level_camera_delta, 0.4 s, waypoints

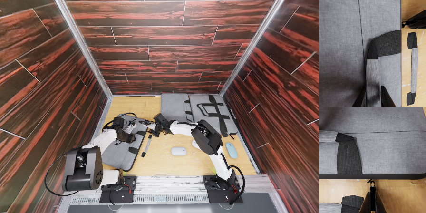R -77 782 372, -65 75 14, 27 5 96, 8. L -200 756 303, 35 92 20, 90 -27 -35, 19. Camera 801, 0 78 63, 100 1 0

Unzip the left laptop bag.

R514500530505499494492 L487506495499500507481
